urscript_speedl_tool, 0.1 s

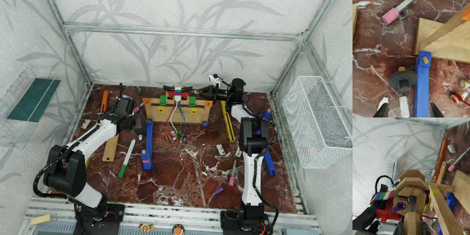R 117 772 691, -99 -2 14, 0 99 17, 17. L -190 838 551, 14 83 54, 97 -22 8, 43. Camera 967, 0 82 57, 100 0 0

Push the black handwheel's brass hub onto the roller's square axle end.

speedl(in_tool([0.000, 0.000, 0.000, 0.00, 0.00, 0.00]), a=5) # right
rq_move(255) # right
speedl(in_tool([-0.056, 0.028, 0.011, 0.14, 0.04, 0.19]), a=5) # left
rq_move(134) # left
